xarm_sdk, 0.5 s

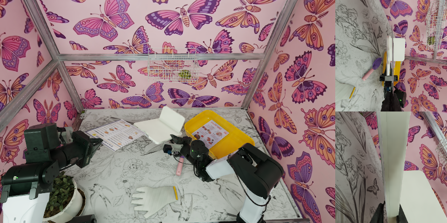R 376 -29 159, 81 58 -11, 37 -35 86, 12. L 225 238 353, 74 -45 -51, 38 -34 86, 0. Camera -130 25 852, 70 -4 -71, -4 -100 2
right.set_servo_cartesian([375.8, -28.9, 159.4, 97.1, -29.9, 122.1])
right.set_gripper_position(110)
left.set_servo_cartesian([225.1, 237.9, 353.2, 120.7, -4.7, 55.8])
left.set_gripper_position(3)

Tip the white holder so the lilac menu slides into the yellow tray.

right.set_servo_cartesian([375.0, -28.9, 156.7, 97.6, -29.8, 121.7])
right.set_gripper_position(0)
left.set_servo_cartesian([222.8, 240.2, 341.2, 120.1, -4.9, 53.9])
left.set_gripper_position(0)
